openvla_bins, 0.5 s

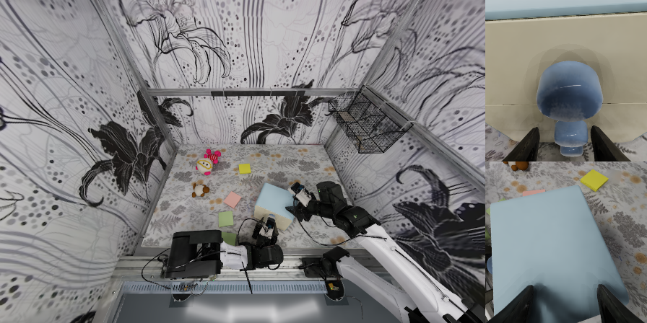R 220 186 649, -53 8 84, 66 -58 48, 66. L 123 292 701, 37 -46 81, 91 34 -22, 55. Camera 799, 0 -64 -77

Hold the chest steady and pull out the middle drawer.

128 128 128 128 128 129 187 128 125 123 123 127 130 155
